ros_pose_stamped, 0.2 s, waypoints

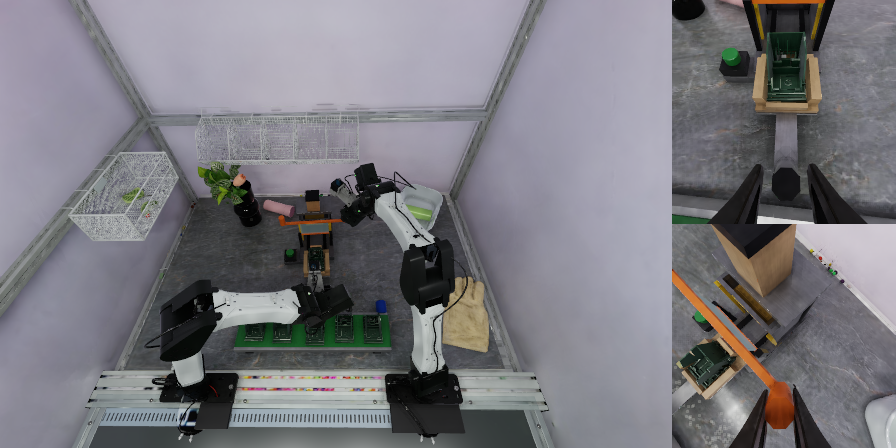R 475 -100 184, 37 45 -81, 77 -64 -1, 18. L 257 -7 82, 71 8 -70, 9 -100 -2, 41. Camera -128 -87 884, 63 2 -77, 1 -100 -2
right_pose: {position: {x: 0.4753, y: -0.0998, z: 0.1841}, orientation: {x: -0.864, y: -0.401, z: -0.275, w: 0.132}}
right_gripper: {position: 0.0180}
left_pose: {position: {x: 0.2568, y: -0.0069, z: 0.0817}, orientation: {x: -0.922, y: -0.035, z: -0.384, w: 0.027}}
left_gripper: {position: 0.0414}

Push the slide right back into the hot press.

right_pose: {position: {x: 0.4791, y: -0.0973, z: 0.2110}, orientation: {x: -0.857, y: -0.394, z: -0.302, w: 0.141}}
right_gripper: {position: 0.0000}
left_pose: {position: {x: 0.2567, y: -0.0083, z: 0.0835}, orientation: {x: -0.922, y: -0.036, z: -0.385, w: 0.024}}
left_gripper: {position: 0.0400}
